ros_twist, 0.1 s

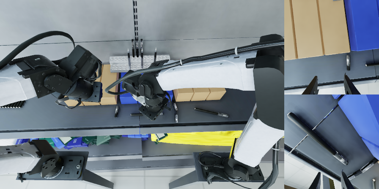R 196 -50 45, 15 -11 -98, 74 -64 18, 32. L 230 182 128, 48 -4 -88, -8 -100 1, 41. Camera -84 0 557, 59 0 -80, 1 -100 0

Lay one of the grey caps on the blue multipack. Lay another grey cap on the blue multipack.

right_twist: {linear: {x: -0.008, y: -0.063, z: 0.009}, angular: {x: 0.27, y: -0.27, z: -0.58}}
right_gripper: {position: 0.032}
left_twist: {linear: {x: -0.008, y: -0.085, z: -0.113}, angular: {x: 0.02, y: 0.01, z: 0.01}}
left_gripper: {position: 0.038}
